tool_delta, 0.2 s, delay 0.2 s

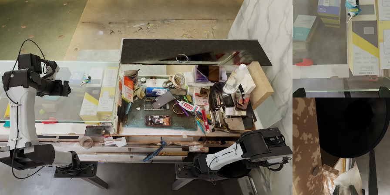R 558 972 254, 1 94 33, 5 33 -94, 13. L -396 616 456, 1 88 47, 100 -1 -1, 92. Camera 938, 1 83 56, 100 -1 0

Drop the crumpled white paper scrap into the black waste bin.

R510518548497498506487 L500500500
